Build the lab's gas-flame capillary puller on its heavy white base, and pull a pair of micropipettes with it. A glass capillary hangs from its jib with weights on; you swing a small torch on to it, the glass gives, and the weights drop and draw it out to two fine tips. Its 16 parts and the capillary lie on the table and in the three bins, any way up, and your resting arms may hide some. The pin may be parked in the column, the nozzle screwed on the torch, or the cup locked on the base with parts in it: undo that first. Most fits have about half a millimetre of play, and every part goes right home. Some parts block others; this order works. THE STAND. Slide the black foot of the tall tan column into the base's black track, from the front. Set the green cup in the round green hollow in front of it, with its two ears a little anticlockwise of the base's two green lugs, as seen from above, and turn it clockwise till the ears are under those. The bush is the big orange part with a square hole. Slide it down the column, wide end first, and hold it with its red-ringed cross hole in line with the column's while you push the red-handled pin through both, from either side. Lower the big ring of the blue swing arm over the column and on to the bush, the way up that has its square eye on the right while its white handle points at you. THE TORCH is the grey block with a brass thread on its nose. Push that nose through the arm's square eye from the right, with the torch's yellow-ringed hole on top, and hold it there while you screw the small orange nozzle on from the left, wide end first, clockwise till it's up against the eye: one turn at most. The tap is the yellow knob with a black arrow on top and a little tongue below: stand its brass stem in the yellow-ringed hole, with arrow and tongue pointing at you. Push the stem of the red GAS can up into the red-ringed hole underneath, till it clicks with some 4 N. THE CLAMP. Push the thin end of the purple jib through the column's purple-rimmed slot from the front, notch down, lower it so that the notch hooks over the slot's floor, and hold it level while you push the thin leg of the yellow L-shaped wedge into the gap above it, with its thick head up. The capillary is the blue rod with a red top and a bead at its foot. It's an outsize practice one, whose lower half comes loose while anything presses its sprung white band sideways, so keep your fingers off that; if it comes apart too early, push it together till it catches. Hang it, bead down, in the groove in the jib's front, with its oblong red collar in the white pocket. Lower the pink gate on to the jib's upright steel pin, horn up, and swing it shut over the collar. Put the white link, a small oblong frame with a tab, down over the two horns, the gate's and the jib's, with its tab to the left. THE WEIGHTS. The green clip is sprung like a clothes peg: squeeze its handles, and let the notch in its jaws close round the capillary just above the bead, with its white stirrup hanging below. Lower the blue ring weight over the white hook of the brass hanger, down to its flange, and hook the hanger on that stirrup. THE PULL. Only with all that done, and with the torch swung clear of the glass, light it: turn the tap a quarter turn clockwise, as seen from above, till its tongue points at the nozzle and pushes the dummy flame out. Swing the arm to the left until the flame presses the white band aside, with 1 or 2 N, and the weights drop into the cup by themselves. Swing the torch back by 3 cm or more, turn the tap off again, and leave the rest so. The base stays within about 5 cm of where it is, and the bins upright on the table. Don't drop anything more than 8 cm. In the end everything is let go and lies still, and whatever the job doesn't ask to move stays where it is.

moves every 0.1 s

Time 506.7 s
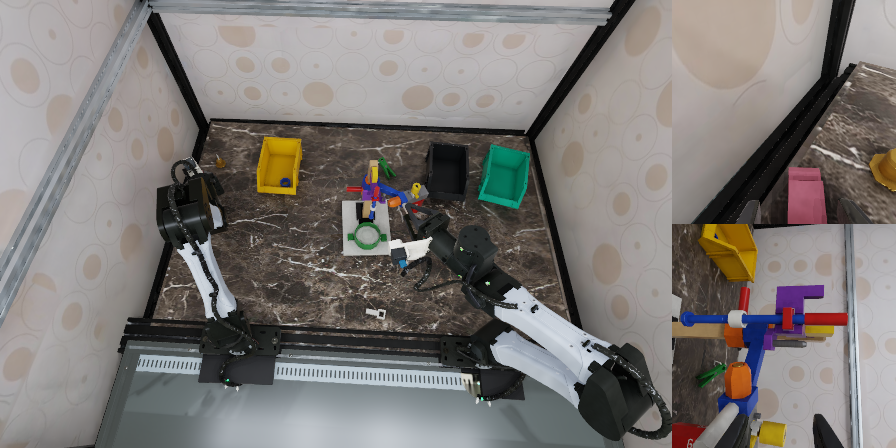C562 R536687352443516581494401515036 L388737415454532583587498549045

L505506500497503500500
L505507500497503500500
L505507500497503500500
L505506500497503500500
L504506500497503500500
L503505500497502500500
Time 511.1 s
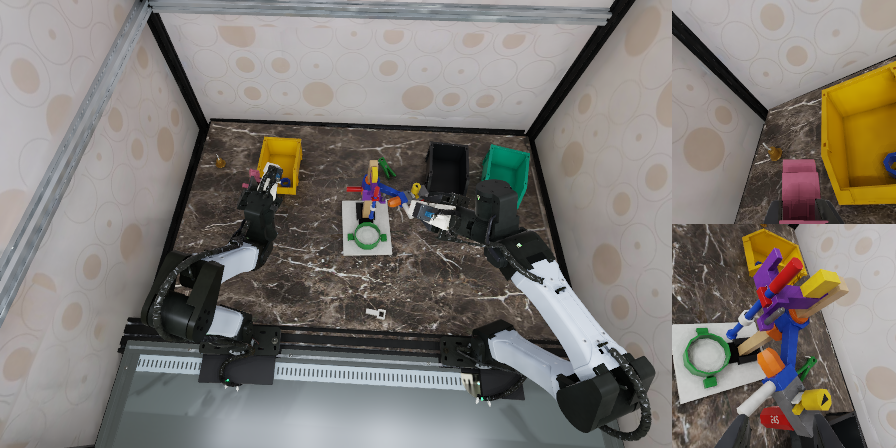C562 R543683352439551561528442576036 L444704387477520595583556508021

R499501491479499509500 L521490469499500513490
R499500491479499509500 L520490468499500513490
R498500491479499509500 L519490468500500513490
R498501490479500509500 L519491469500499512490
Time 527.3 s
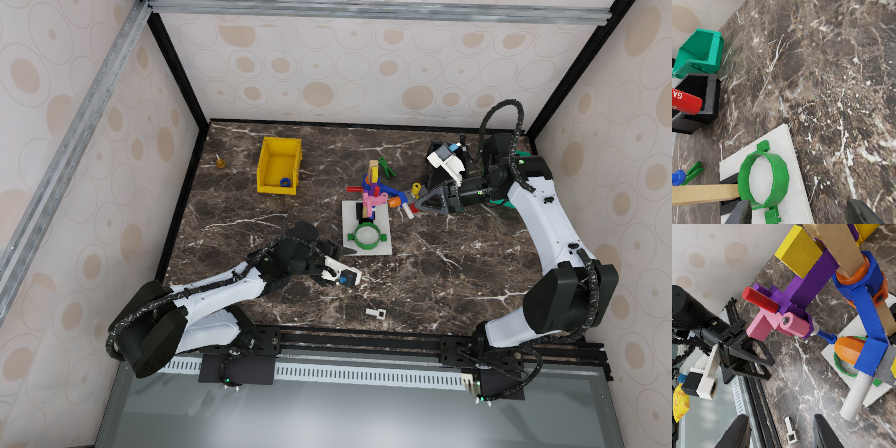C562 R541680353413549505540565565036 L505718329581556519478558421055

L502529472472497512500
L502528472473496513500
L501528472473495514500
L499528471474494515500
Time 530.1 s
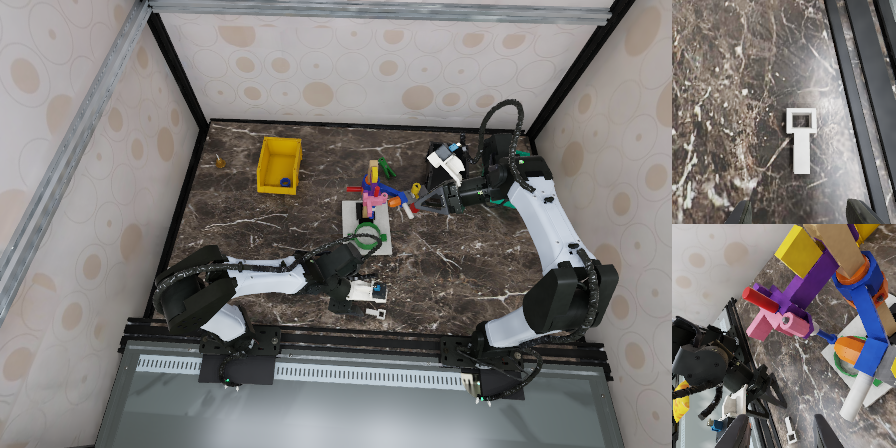C562 R541680353413549505540565565036 L512736309556582487480498402055

L497502497
L498501497
L499501498
hold
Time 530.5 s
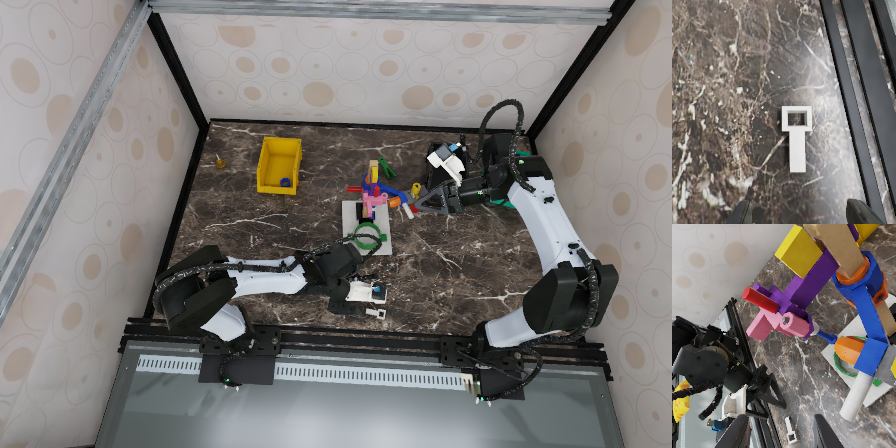C562 R541680353413549505540565565036 L511736308556582485479497402055

hold
hold
L506505500501499498481
L513509501502499497481
L513508502503498497490
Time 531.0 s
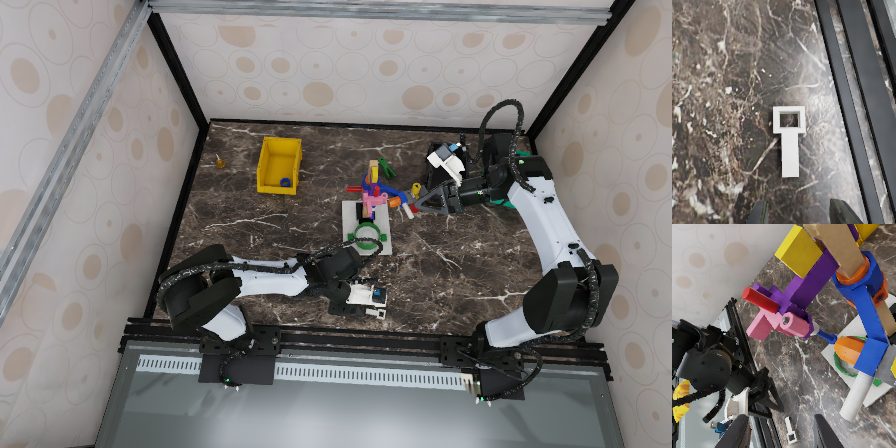C562 R541680353413549505540565565036 L512738306555582484477496403036

L513506504503498497500
L512504506503497497500
L511506506503497498500
L510507506502497498500
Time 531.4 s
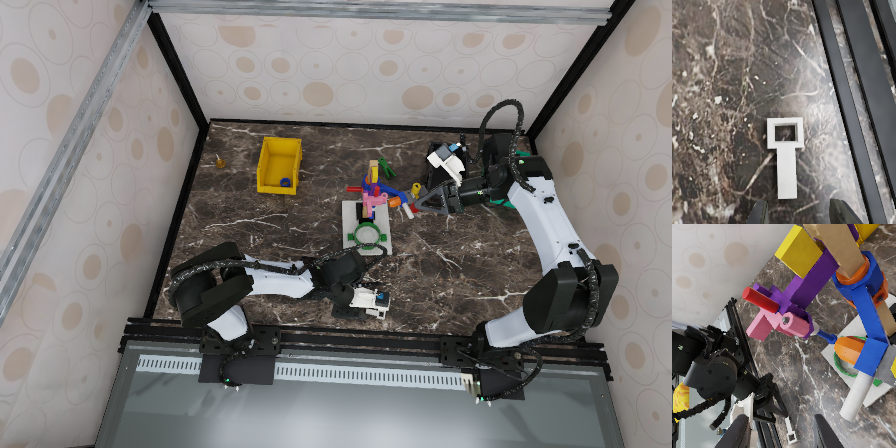C562 R541680353413549505540565565036 L514741305555582483476496403036

L510506506502496498500
L510505507503496498500
L510504506503496498500
L509504507503497498500
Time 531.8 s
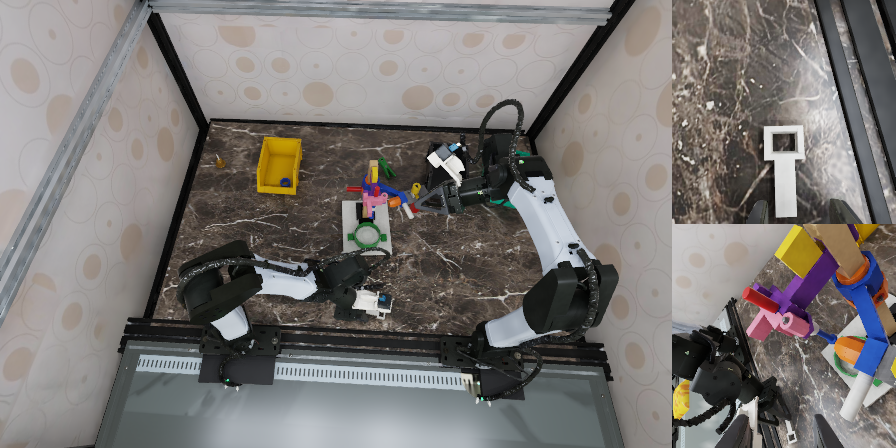C562 R541680353413549505540565565036 L515744305555582483476496403036

L508505507502497499500
L508505506502497499500
L507503506502497499500
L507499506503497498500
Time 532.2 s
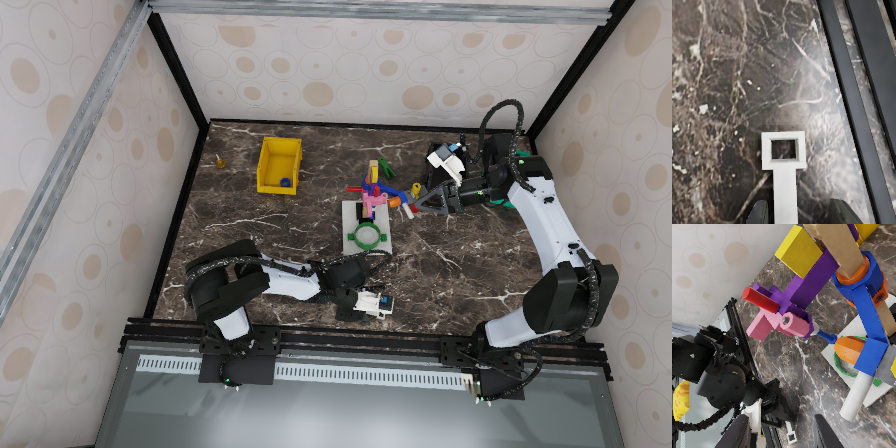C562 R541680353413549505540565565036 L516745304555582483476496403036

L505499507503496499500
L504499507502496499500
L504499507502496499500
L504499507502497499500
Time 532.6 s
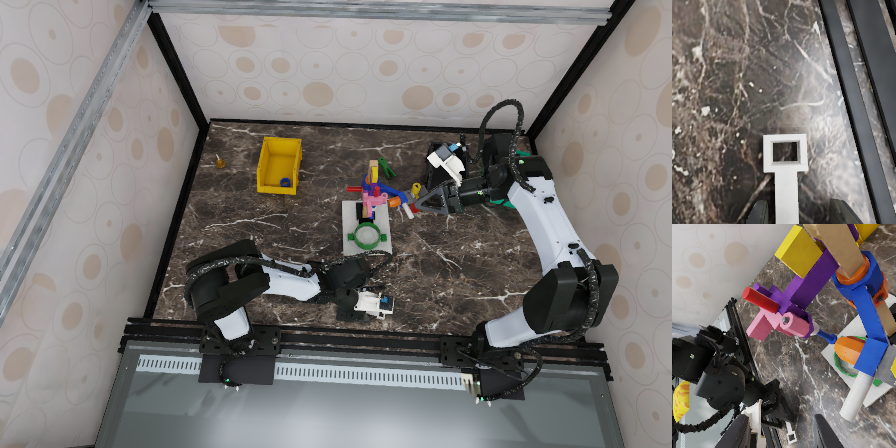C562 R541680353413549505540565565036 L517745305556582484477497403036

L503499507502497499500
L503500505
L502499504
L501499502
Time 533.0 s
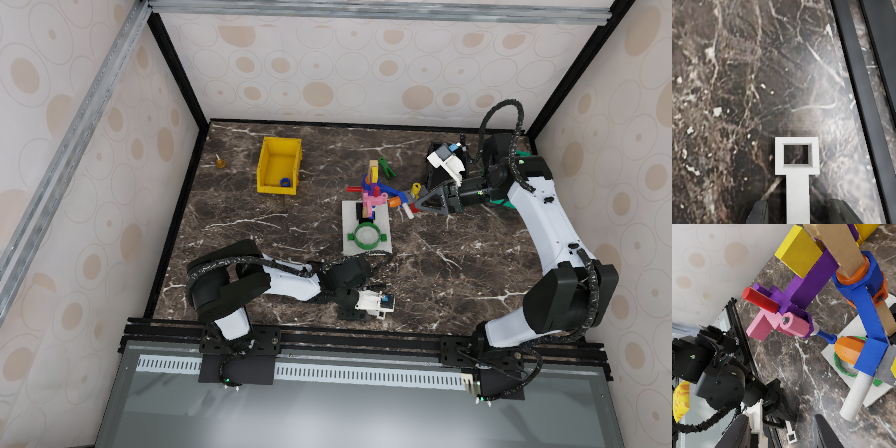C562 R541680353413549505540565565036 L517745306556581486479498402036

hold
hold
hold
L501499500500500500464
L500499500500500500464
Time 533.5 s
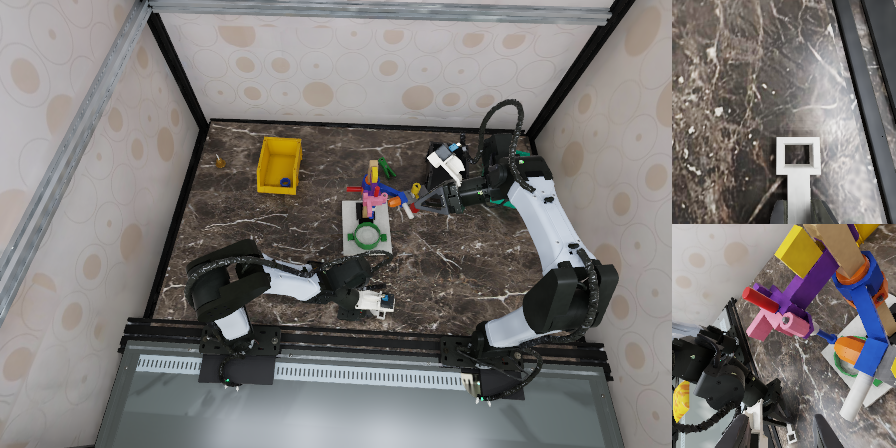C562 R541680353413549505540565565036 L518745306556581487479498402013

L500499500500500500485
L500500500500500500490
L500500500500501500490
L500500500500501500490
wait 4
L491482498498501504490
L482465496497501509490
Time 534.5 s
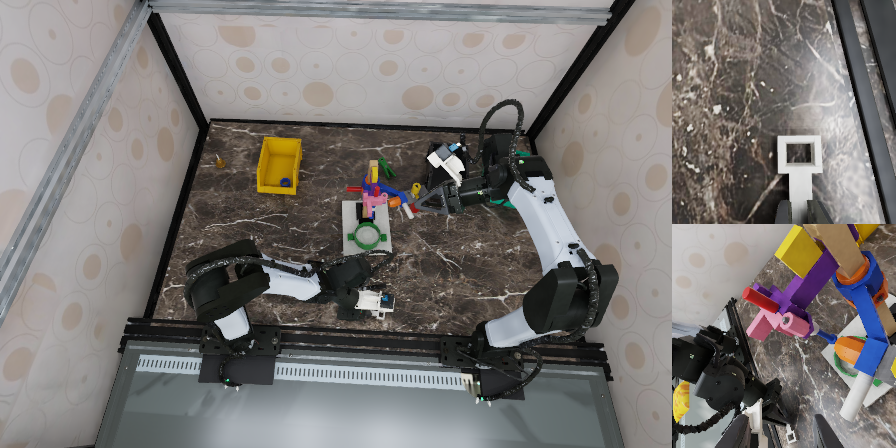C562 R541680353413549505540565565036 L516744306554583486479497402011

L480446507498500507490
L482436519499499503490
L477439526499497503490
L473446524498498504490
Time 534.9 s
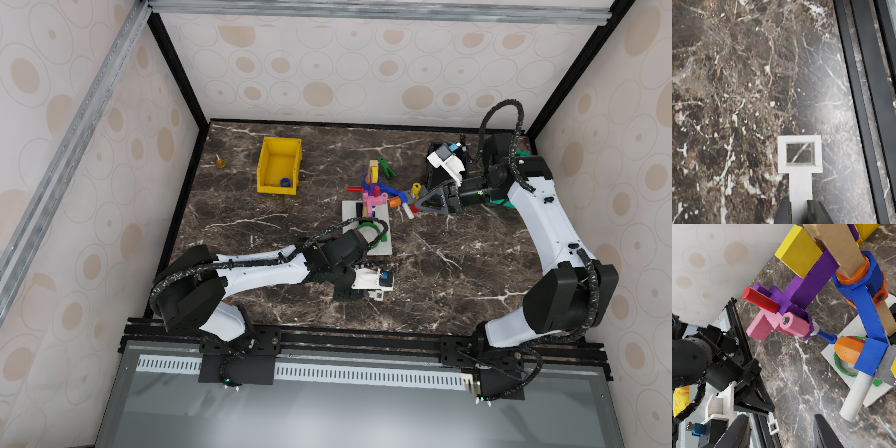C562 R541680353413549505540565565036 L514724314555583490483499401012

L471447522497499504490
L472446522497500503490
L472444523498500502490
L471445522498500501490
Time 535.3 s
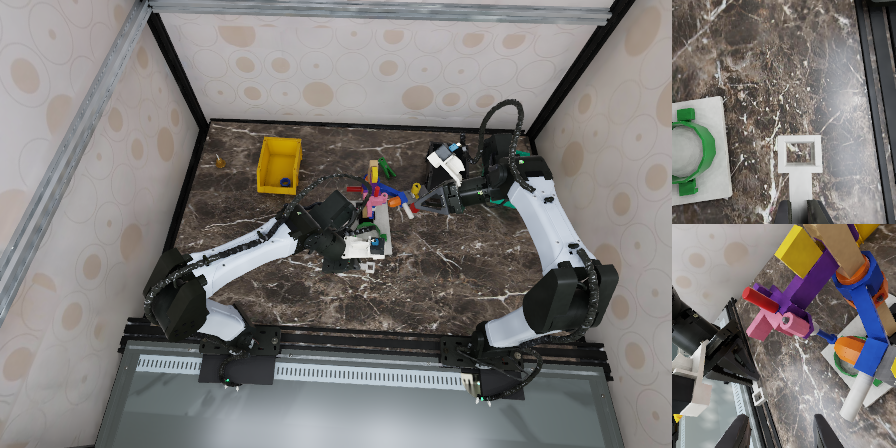C562 R541680353413549505540565565036 L507707327554584494488500401012

L471446523497499501490
L471448523497499501490
L473452525496498501490
L474456525495498502490
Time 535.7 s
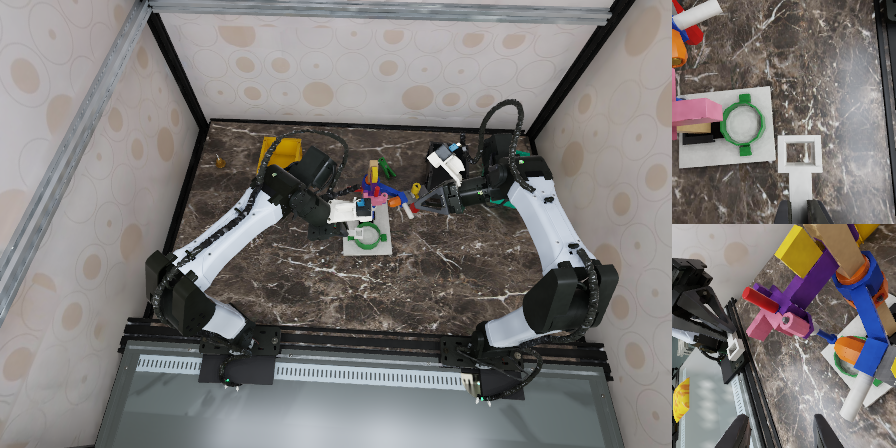C562 R541680353413549505540565565036 L500689340555583500495503400012

L475457529496496501490
L476455533497494500490
L492468528498495499490
L507481520498497498490
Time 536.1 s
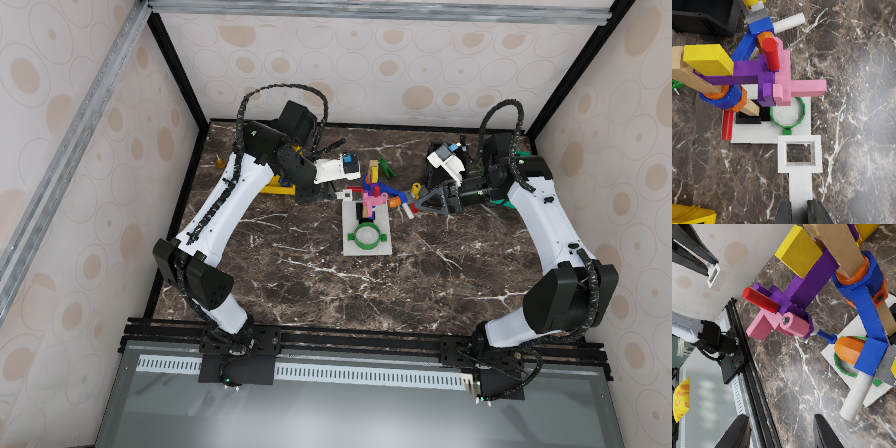C562 R541680353413549505540565565036 L495675355556583507504506400012

L517494512497499498490
L515497506497499499490
L516497505498499498490
L515497503
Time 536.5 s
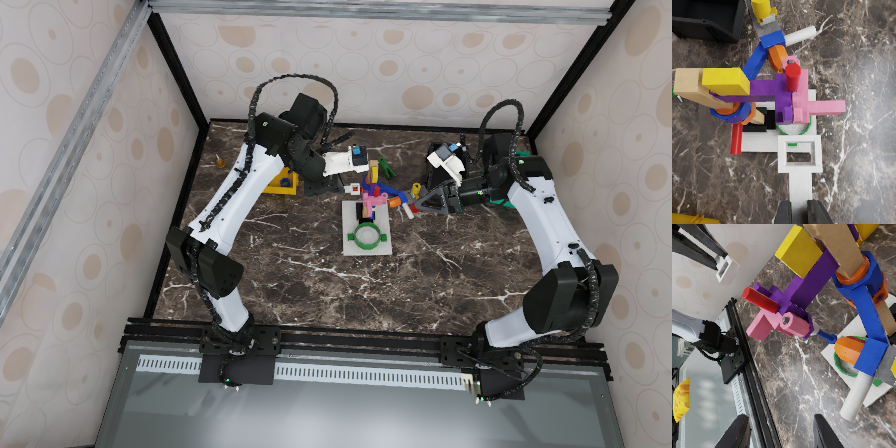C562 R541680353413549505540565565036 L499675358556583505504504400012

L516499503
L515500505
L513498506
L510499505
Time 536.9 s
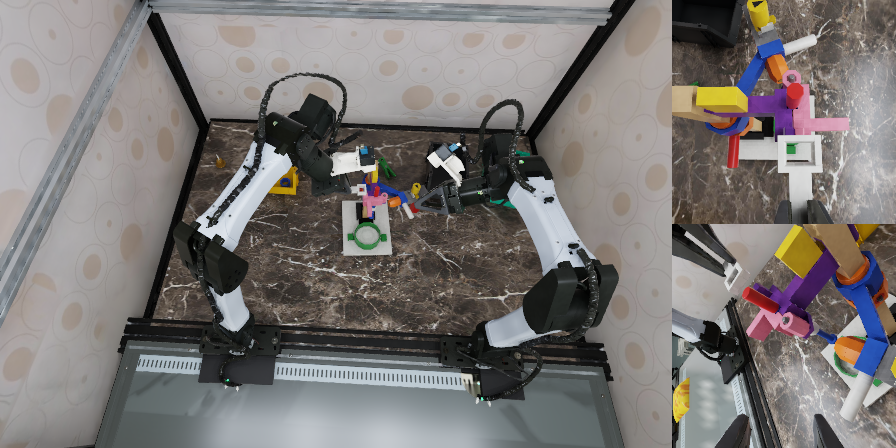C562 R541680353413549505540565565036 L503677359556583504503502400012

L508500503
L507503501501500499490
L506506500
L504506499
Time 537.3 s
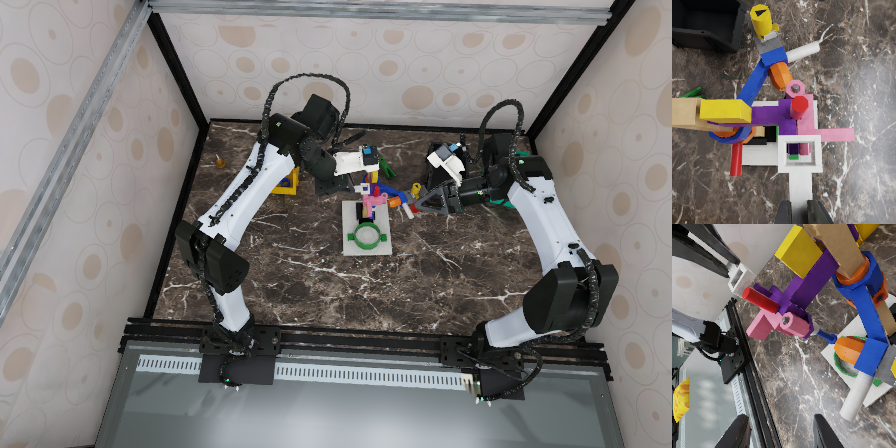C562 R541680353413549505540565565036 L505677359557582504503504400012

L503504500
L502502500
L501502500
L501502499
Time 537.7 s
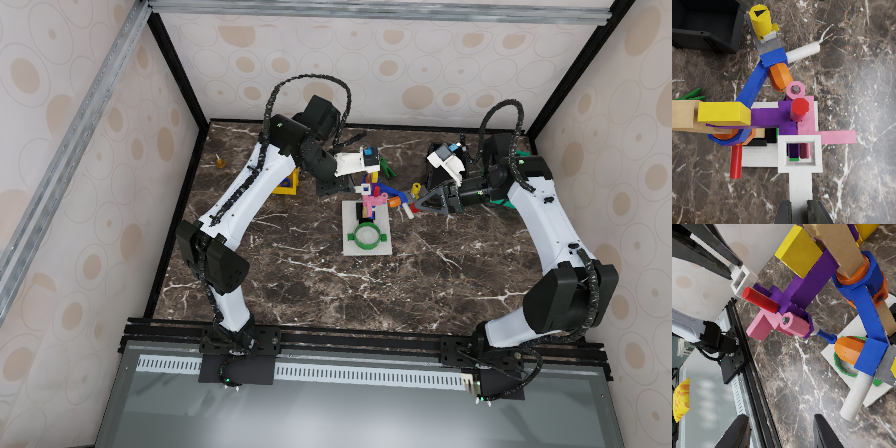C562 R541680353413549505540565565036 L505678359557582505503504400012

L501502499
hold
hold
hold
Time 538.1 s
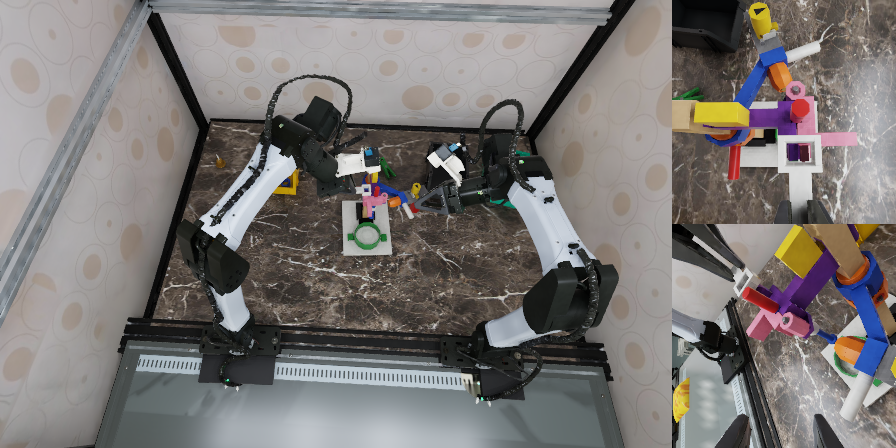C562 R541680353413549505540565565036 L505678359557582504503503400012

hold
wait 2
L500500499500501501490
L500501499500501502490
L500502499
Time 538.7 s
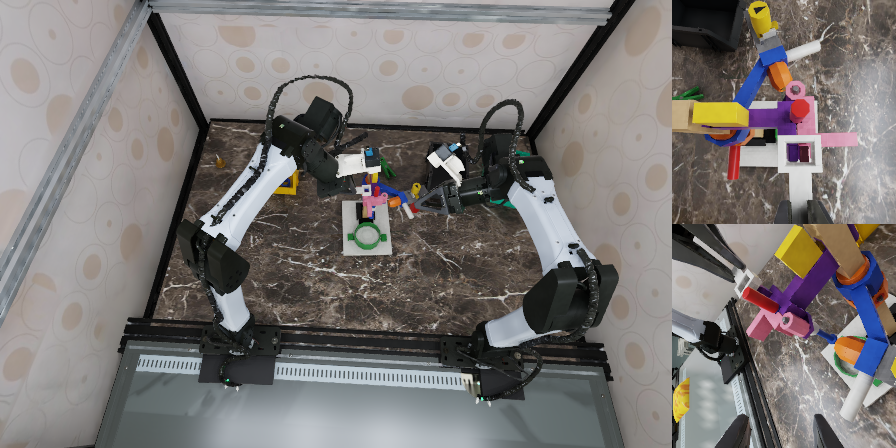C562 R541680353413549505540565565036 L506679359556582505503503400012

L500502500
L499504501
L499505501
L499506501
L499507502
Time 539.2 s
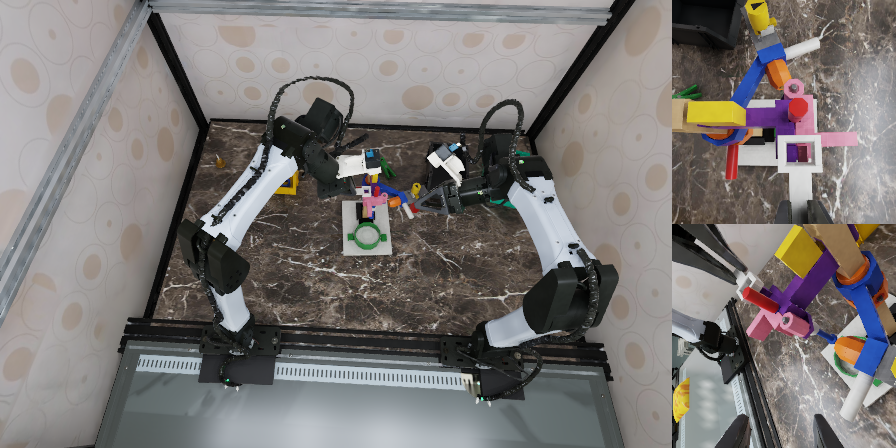C562 R541680353413549505540565565036 L505679359556583504503503400012

L499507502
L499507503
L499509502
L500500500500500500490
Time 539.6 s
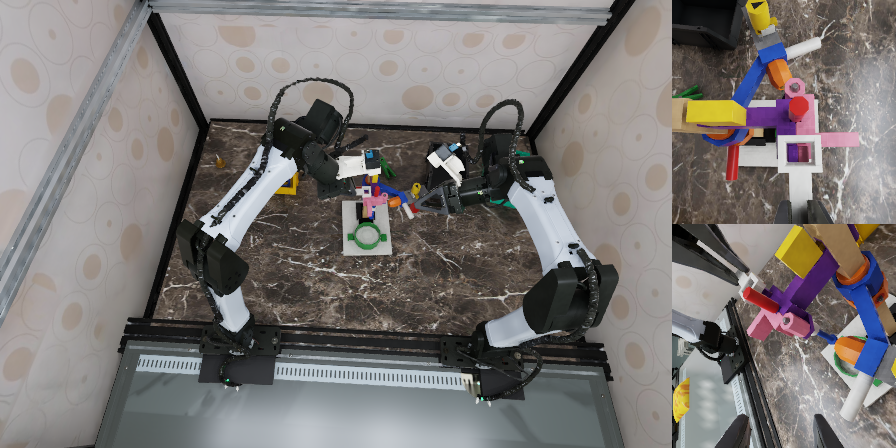C562 R541680353413549505540565565036 L506680359556583505503504400012

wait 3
L498499501
L497498502501499500490
L496497503
L495496504500499500490
L496496504
L498496503
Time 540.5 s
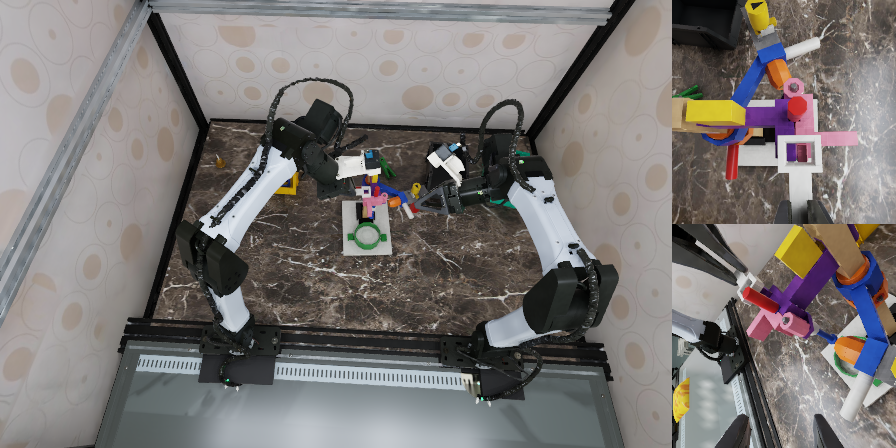C562 R541680353413549505540565565036 L505679359556583505503504400012

L500498503500500499490
L501501502
L501503502
L502506502
L501508502
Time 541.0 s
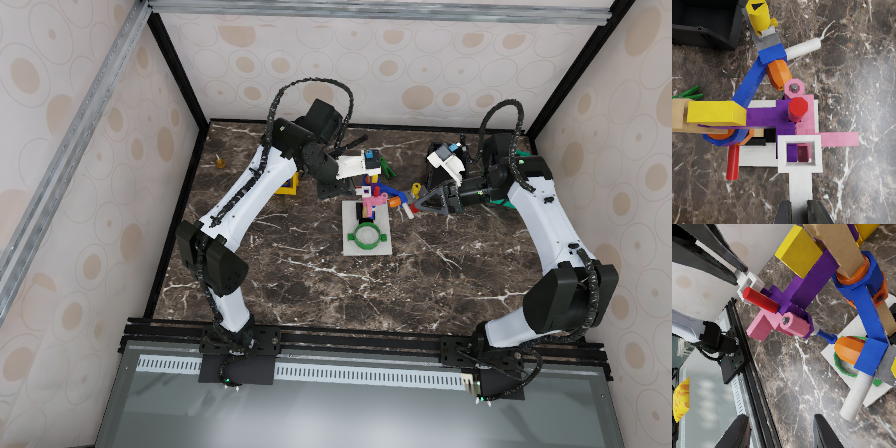C562 R541680353413549505540565565036 L505680359556582505503504400012

L501509502
L500509501499500499490
L500511501
L499512501497500501490
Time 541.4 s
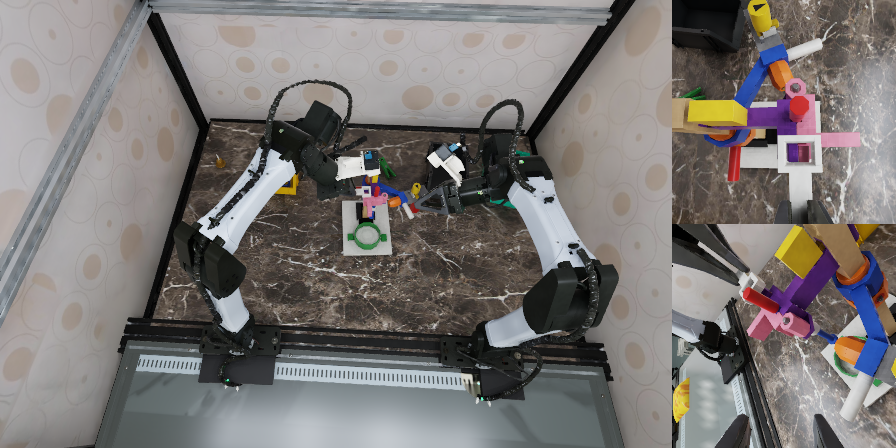C562 R541680353413549505540565565036 L505680359557582506503505400012

L499514501497500501490
L499513501497500502490
L499513501497500502490
L499513501497500502490
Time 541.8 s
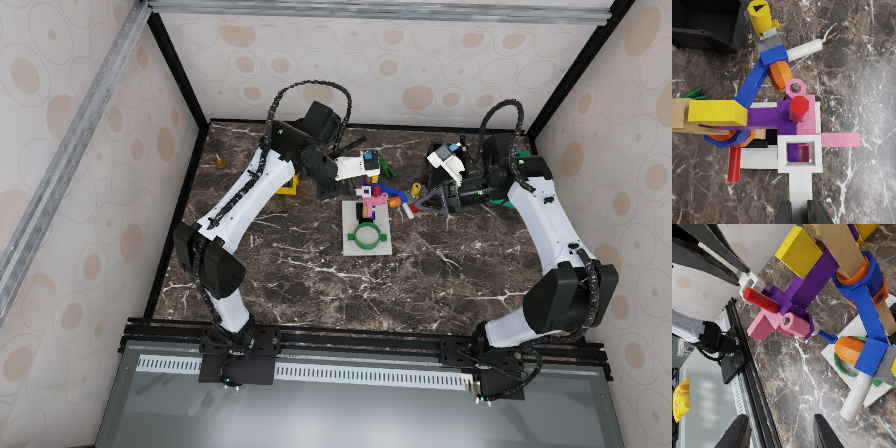C562 R541680353413549505540565565036 L506680359558581506503505400011

L499513501497500502490
L499513501497500502490
L499513501497500502490
L499513501497500502490
L499513501497500503490
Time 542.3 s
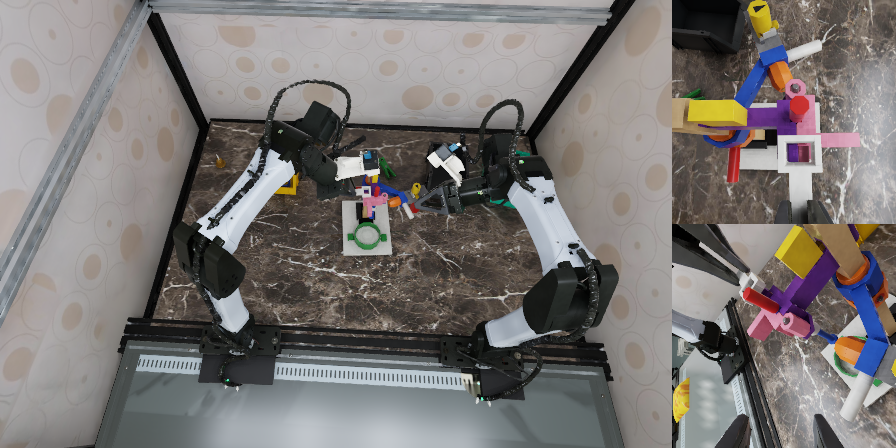C562 R541680353413549505540565565036 L505680359558581506503505400011

L497509501498500502490
L494505502499499502490
L493503502
L493500502500498501490
L493501502
L493501504500498502490
L493501499499499502490
L494501494498500502490
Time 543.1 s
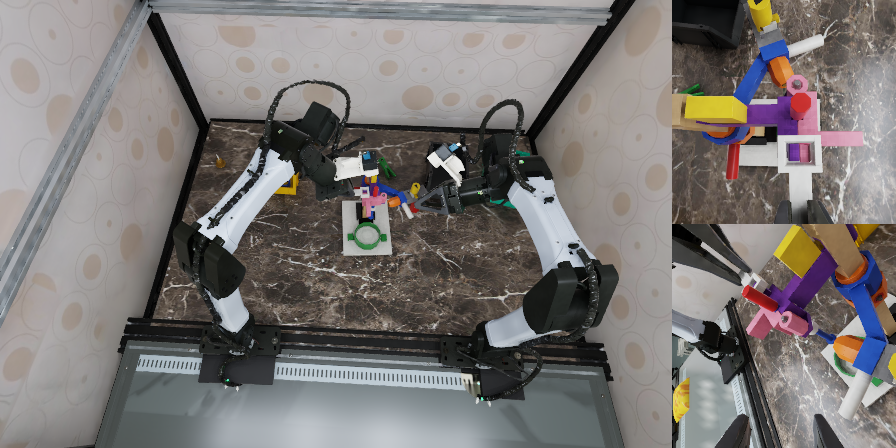C562 R541680353413549505540565565036 L505681359557582506504504400012

L495500497497500502490
L496499501497500502490
L496500502498500501490
L497500503
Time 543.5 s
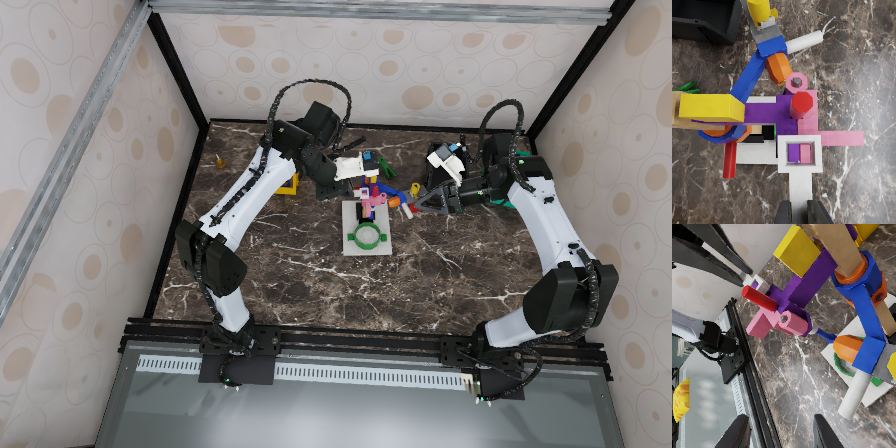C562 R541680353413549505540565565036 L504681359556583504504502400012

L498500501
L500501500
L501502500
L502503500
L502503500
L502503501
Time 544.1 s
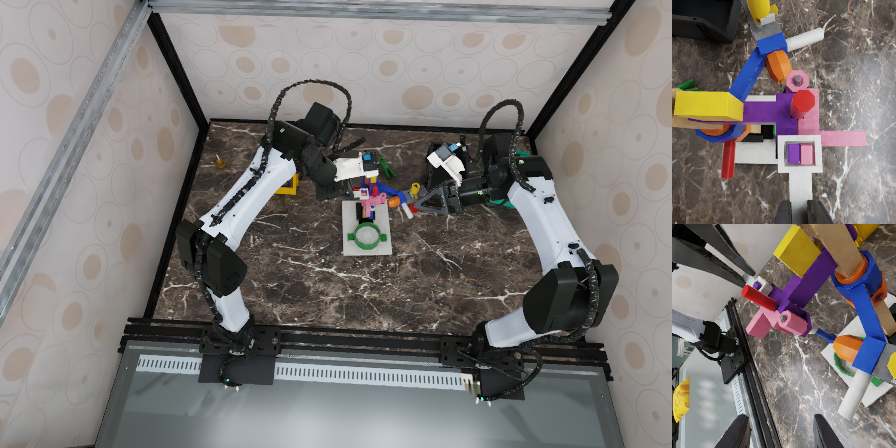C562 R541680353413549505540565565036 L504683359556583504504502400012

L501501501
L501500501
hold
hold
L500502501500502499490
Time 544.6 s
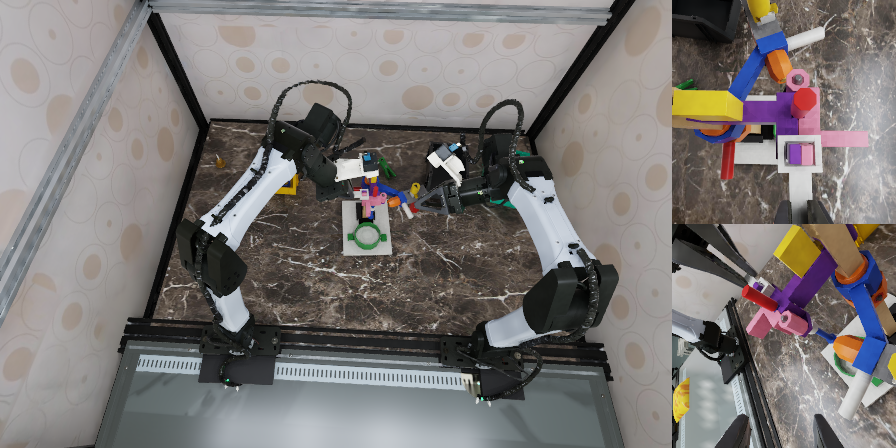C562 R541680353413549505540565565036 L504683359556583504504502400012

L498504501500503499490
L498505501
L498505500499502500490
L498504500
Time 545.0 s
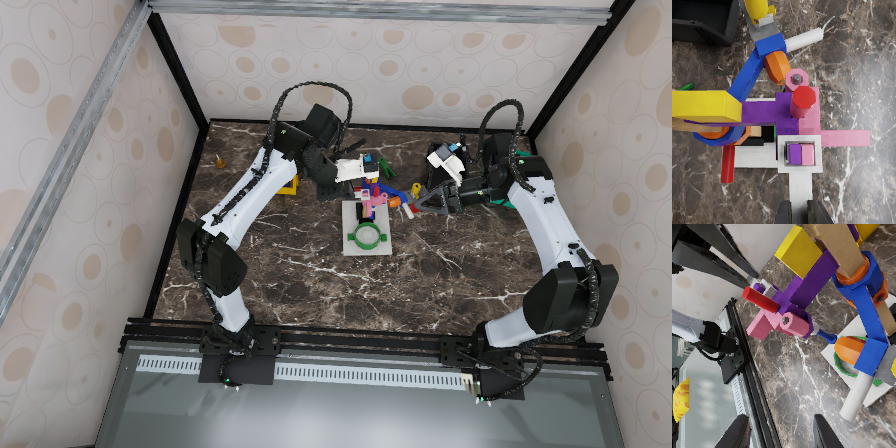C562 R541680353413549505540565565036 L505683360557582504503503400012

L497503499
L498502499499501500490
L498501500
L498501500
L498500500
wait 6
